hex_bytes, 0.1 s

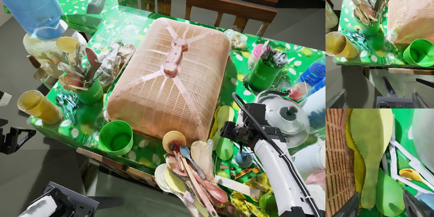R 278 691 239, -1 93 36, 92 15 -35, 62. L -406 454 174, 20 83 52, 94 -1 -34, 92. Camera 768, 0 89 46, 100 0 0

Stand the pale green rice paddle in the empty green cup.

8447DE83281780E81954B800800800800800800000
